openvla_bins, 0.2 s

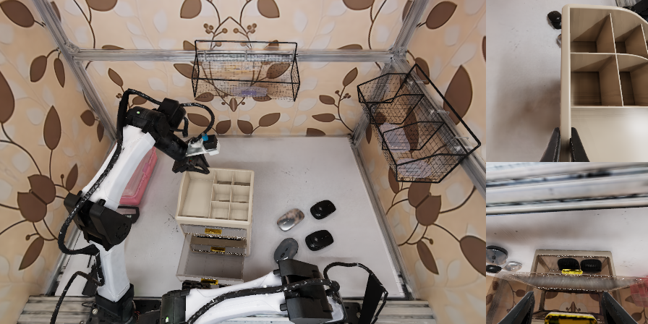R -91 344 701, 11 9 99, -99 -7 12, 67. L -112 22 763, 64 53 56, -8 77 -63, 9. Camera 883, -1 -63 -78

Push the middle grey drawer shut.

128 115 137 128 128 129 184 128 128 128 128 128 128 8
